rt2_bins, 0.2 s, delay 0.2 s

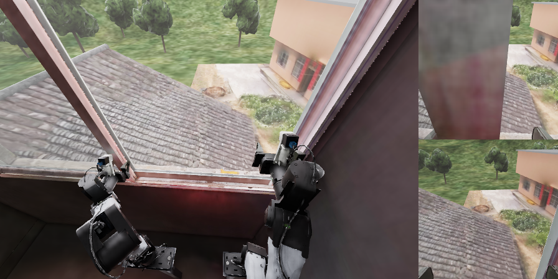R 259 -239 457, 100 -2 -5, -2 -100 1, 92. L 326 405 218, 99 4 -10, 4 -100 2, 73. Camera -99 -54 841, 70 5 -71, 7 -100 0

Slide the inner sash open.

0 128 128 128 128 128 128 0 127 99 128 128 128 126 55
